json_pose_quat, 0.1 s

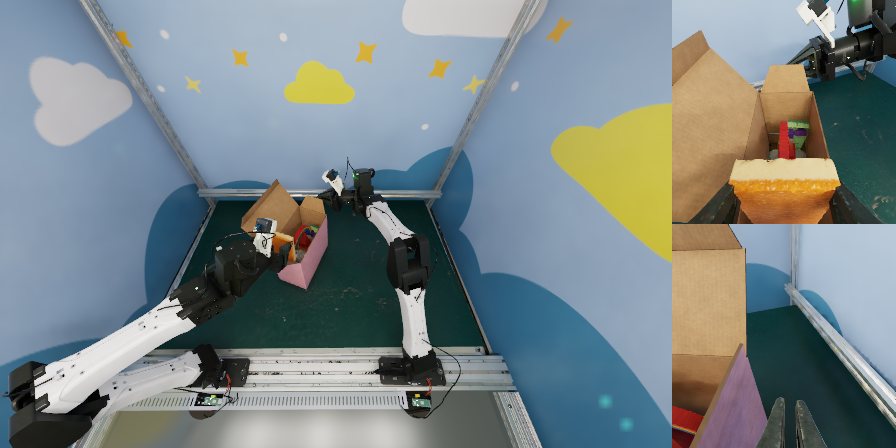R 543 -8 237, 28 93 -25, 96 -29 -1, 7. L 297 98 293, 89 -33 -33, -35 -94 -2, 59. Camera -52 -56 800, 63 -2 -78, -1 -100 2
{"right": {"position": [0.543, -0.008, 0.237], "rotation": [0.369, -0.637, -0.468, -0.488], "gripper": 0.007}, "left": {"position": [0.297, 0.098, 0.293], "rotation": [0.096, 0.802, -0.151, 0.570], "gripper": 0.059}}

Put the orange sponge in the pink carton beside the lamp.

{"right": {"rotation": [0.368, -0.637, -0.469, -0.489]}, "left": {"position": [0.299, 0.097, 0.301], "rotation": [0.111, 0.785, -0.135, 0.595], "gripper": 0.057}}
